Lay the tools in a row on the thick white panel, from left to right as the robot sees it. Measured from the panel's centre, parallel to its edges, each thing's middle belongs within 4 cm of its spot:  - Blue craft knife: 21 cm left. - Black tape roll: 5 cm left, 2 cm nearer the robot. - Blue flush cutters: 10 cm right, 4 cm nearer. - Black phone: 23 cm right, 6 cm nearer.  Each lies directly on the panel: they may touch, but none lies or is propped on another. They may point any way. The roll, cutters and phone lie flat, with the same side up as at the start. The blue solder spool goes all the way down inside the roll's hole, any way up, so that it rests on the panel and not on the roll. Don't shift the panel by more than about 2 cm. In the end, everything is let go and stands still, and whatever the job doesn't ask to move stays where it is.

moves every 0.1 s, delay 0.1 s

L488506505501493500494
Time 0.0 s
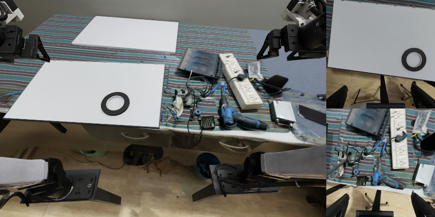C554 R583563341496588548600502504092 L408566336499589546600499504092

L475511510503485501494
L456520517504474501489
L443525519505465501492
L436529520505460500488
L434532519504457499491
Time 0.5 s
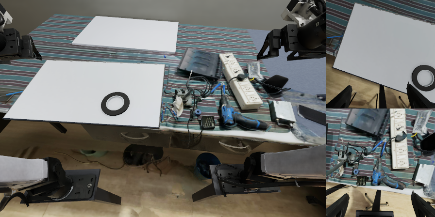C554 R583563341496588548600502504092 L394572344486585551596500528077

L432532518505456499488
L431531518505455500492
L431530517506455500488
L431530517506454500492
L430527517508454501488
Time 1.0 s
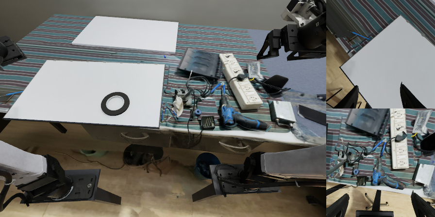C554 R583563341496588548600502504092 L368587355461582542569496572057

L428520520510453503492
L427513522512453505488
L426511522512453506491
L427516521512456507490
L430522518511458506494
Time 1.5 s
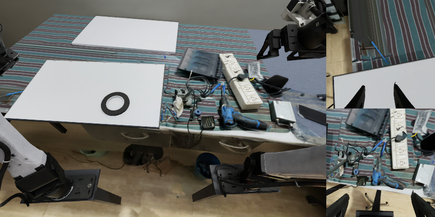C554 R583563341496588548600502504092 L341601365443580520521491597038

L437531514509466505494
L441538512508472506500
L453537507506481505500
L463534505504487504500
L475515504504492504500
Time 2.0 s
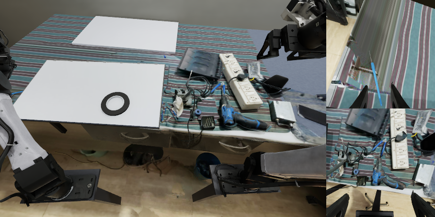C554 R583563341496588548600502504092 L320621371437578503487486598031

L484499504504495505500
L489489503504497505500
L490487503503497505500
L491488501502497504500
L491489501502497504500
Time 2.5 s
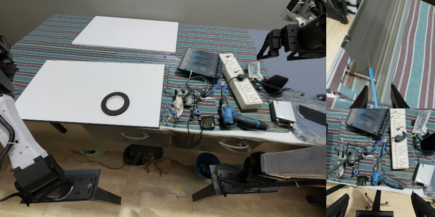C554 R583563341496588548600502503092 L317624372436577502484483597031

L494494499501498503500
L496500498
L498501498
hold
hold
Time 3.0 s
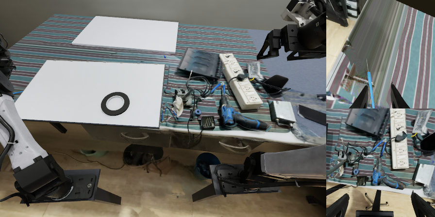C554 R583563341496588548600502503092 L315622372434575502483482597031

hold
L500502500
L501502500
L501502500
L500502500
L500502500
L501502500
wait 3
L500516497498500497500
L500530495496500495500
L501542492494500494500
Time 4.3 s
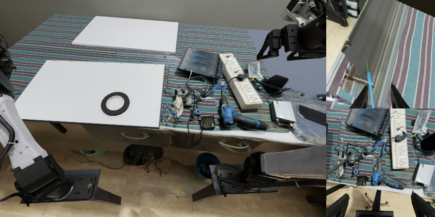C554 R583563341496588548600502503092 L315624372434575501482483597031

L501547491494500493500
L503537493495500494500
L505528495496500495500
L505518498498501496500
L505511499499501497500
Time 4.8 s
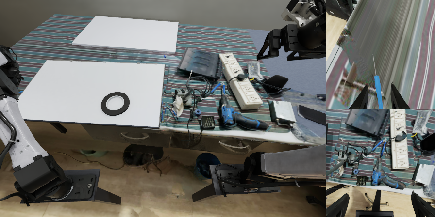C554 R583563341496588548600502503092 L315639369439579494480492598031

L504508500499501497500
L504508499499501497500
L504507500
L504505500
L504505500
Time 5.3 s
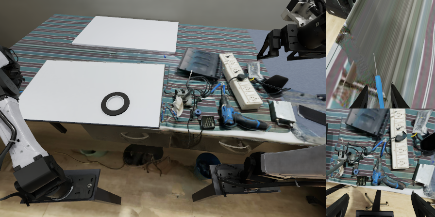C554 R583563341496588548600502503092 L315640368439579494480492598031

L504505500
L504505500
L504505500
L503504500
L503504500
L503504501
L502503501
L502503501
L502503501
L502503501
L502503500
L502503501
L502503501
L502503501
L502503501
L501503500
L501503500500500499469
L502503501500500499469
L501501502501500500490
L500501502501500500494
L500501501501500500494
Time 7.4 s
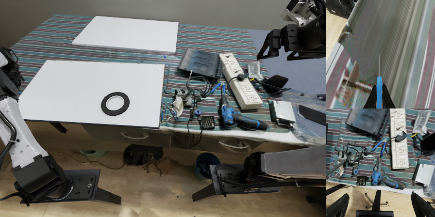C554 R583563341496588548600502503092 L315640367440580493480494598007

L499501501501500500494
L496493501501500503494
L493485503501500505494
L492475503502500507494
L490466504504500509494
L488444505507500511494
L488423505510499513494
L488409506512499515494
L487399505513498517494
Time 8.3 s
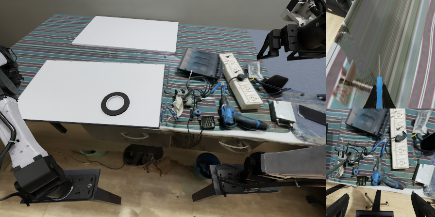C554 R583563341496588548600502503092 L315635370440580498481489598007

L488413502510498516494
L487415502510498515494
L487416502510498515494
L487416502510498515494
L488416503510498515494
L488416503510498515494
L488417503510498515494
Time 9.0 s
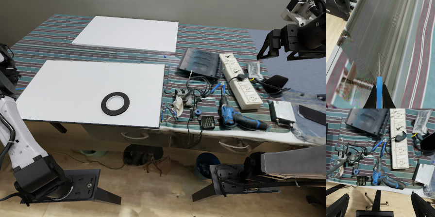C554 R583563341496588548600502503092 L315635369439580498482488598007

L488419502510497515494
L489425502509497514494
L492450501506497510494
L497496499
L501529498496500496494
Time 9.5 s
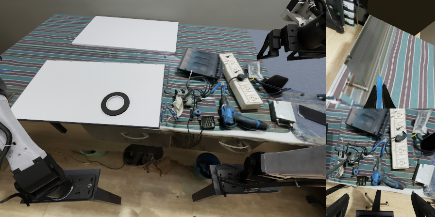C554 R583563341496588548600502503092 L311605370426567506483473595007

L502534499495500495494
L503533499496500495494
L503528499496501495494
L503515499498501497494
L502503501
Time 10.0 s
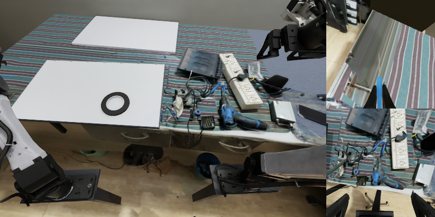C554 R583563341496588548600502503092 L311613370429570502482478596007

L501499502
L501498502
L500497502
L500497501
L500497501
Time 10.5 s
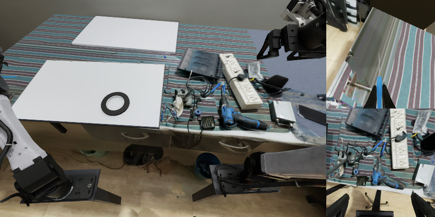C554 R583563341496588548600502503092 L311614370429571503482478596007

L500497500
L500497500
L500497500
L500497500
L500498500
L513498500501497499494
L527498500501495497494
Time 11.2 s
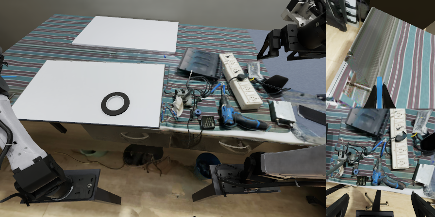C554 R583563341496588548600502503092 L311614370429571503482478596007

L548498500502491494494
L563490503505488495494
L569482505508485497494
L568479504509483498494
L566481502509481497494
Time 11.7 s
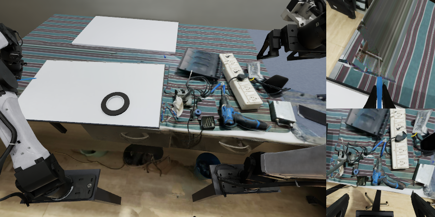C554 R583563341496588548600502503092 L337619371440580494470484594007

L565485501509480497494
L558491502509481498494
L552494505509482498494
L535505503505486498494
L520516503502489498494
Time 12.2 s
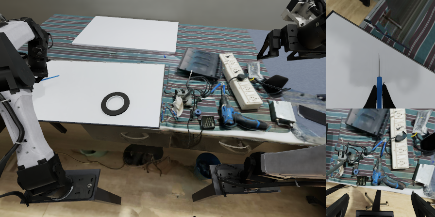C554 R583563341496588548600502503092 L360620370447584485454487588007

L508520504500493499494
L504523501497496499494
L503518501497498499494
L503512502
L503509502
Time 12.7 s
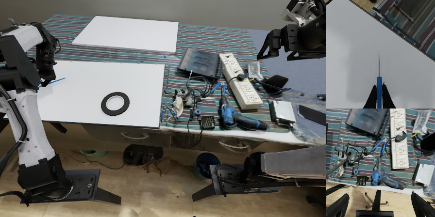C554 R583563341496588548600502503092 L363626369450584481448488584007

L503508502
L503508501
L503508501
L503508501
L503507501
L501503502
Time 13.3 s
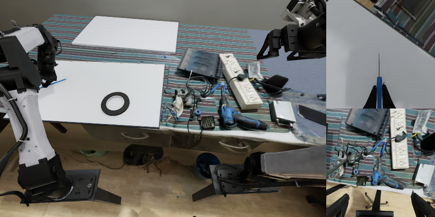C554 R583563341496588548600502503092 L364627369450584480447489584007

L501501502
L501501502
L501501502
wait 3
R490512498504494501491 L500501500499500500514
R480525495507488502491 L500501500499500500514
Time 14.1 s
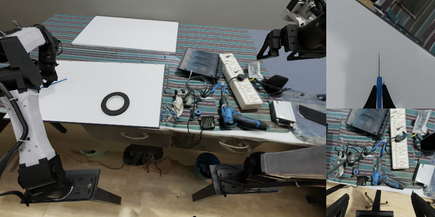C554 R583564341496588548600502504090 L364628370450584480447488584008

R464540489512478503483 L500500499499500500511
R450546485517470505487 L499498498
R443552482518465506481 L499484498503500500500
R440554481518463506487 L499470500507500501500
R441557485516465506485 L499449501512501503500
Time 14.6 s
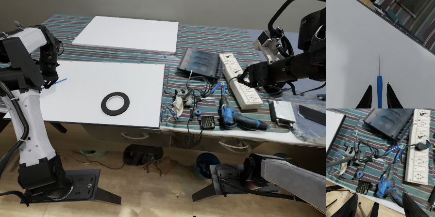C554 R568587338476575562594501535059 L364628370450584480448489585020

R444560487514468506490 L500429502516502504500
R450564494510475505491 L506427498514511502500
R456567498506480504500 L513438494508520499500
R466561502502488503500 L524460487499535495507
R475557503498493502500 L532475483492546493507
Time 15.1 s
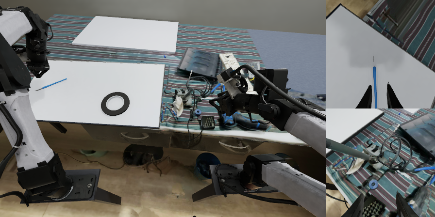C554 R550613339453561564578495562046 L367609370448585498459477588023

R486536500496497501500 L538480479487554492508
R494516498497500501500 L540479480487558492505
R497501500 L540479482488560491506
R497498501 L541480482488561491500
R497499500 L541481482489561491507
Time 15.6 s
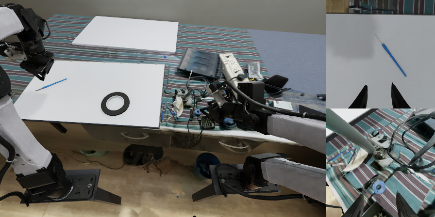C554 R547622340451563561577498564046 L382605362464592512521495598034

R497499499 L543483480489562491505
R498500499 L539484481491556491505
L534485483493550492500
L523487489497534495500
L514488493501521497500
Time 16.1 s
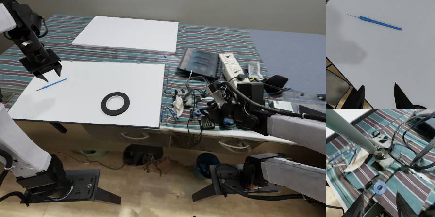C554 R546622339451562561577498564046 L394603357485598514573502568041

L507488495503512499500
L504488495503507500500
L503488494503505500500
L503488494504504500500
L502490495503503500500
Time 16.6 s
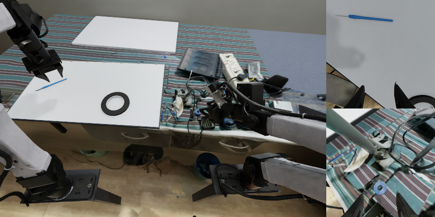C554 R546622339451562561577498564046 L396601356487598515579501561041

L501494497
hold
hold
hold
hold
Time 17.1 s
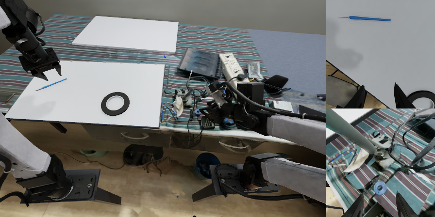C554 R546622339451562561577498564046 L396600355487598517580500559041

hold
R497511505496500499500
R494521510491500498500
R492532514487501497500
R491528520488501497500
R494517518492502498500
R498512511494502498500
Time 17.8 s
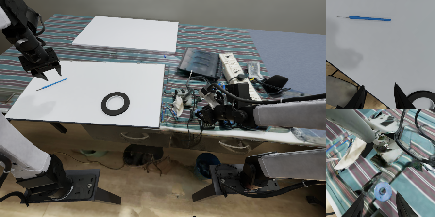C554 R544635341453573549576506564046 L396600355487598517580500559041

R500505508497501499500
R499502508498501500500
R499500508
R499498509
R499497509
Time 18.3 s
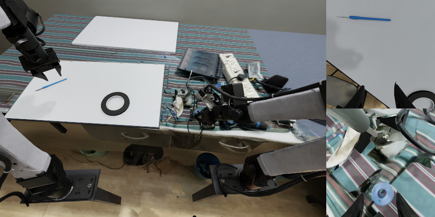C554 R544638341454576546577508564046 L396600355487598517580500559041

R499496509
R499496509
R499496509
R499496509
R499496508
R499497505
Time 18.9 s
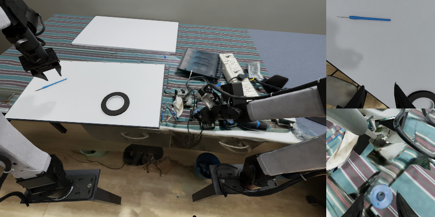C554 R544638342454576546577508564046 L396600355487598517580500559041

R500498503
hold
hold
hold
hold
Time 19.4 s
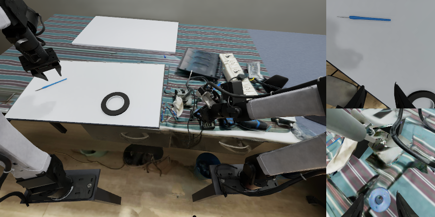C554 R543637343454575547577508563046 L396600355487598517580500559041

R500500499499500500460
R500500499499500500460
R500500499500500500470
R500501499500500500470
R500501499499500500470
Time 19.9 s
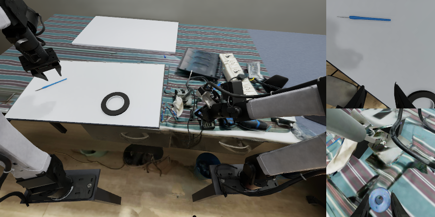C554 R543637343454575547577508563030 L396600355487598517580500559041

R499487503504500501490
R498474507510500502490
R498453512515500503490
R498439513518500503490
R500429510509500501490
